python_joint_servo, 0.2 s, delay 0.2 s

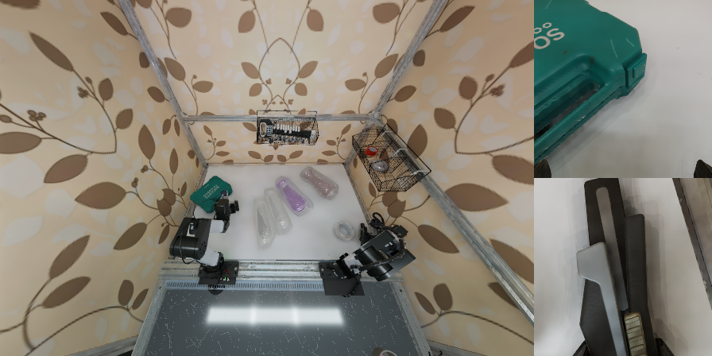R joints -62 77 32 -31 -13 -40, 146 -493 18, 31 -9 -95, -34 -94 -3, 40. L joints -4 89 21 36 -13 -6, 364 316 57, 84 15 -52, 17 -99 -3, 95. Camera -112 46 906, 62 2 -78, 1 -100 -2
right.servo_j([-1.078, 1.344, 0.559, -0.545, -0.231, -0.690])
right.gripper.move(0.040)
left.servo_j([-0.078, 1.553, 0.360, 0.623, -0.221, -0.105])
left.gripper.move(0.095)

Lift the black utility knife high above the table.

right.servo_j([-0.963, 1.136, 0.730, -0.886, -0.201, -0.575])
right.gripper.move(0.000)
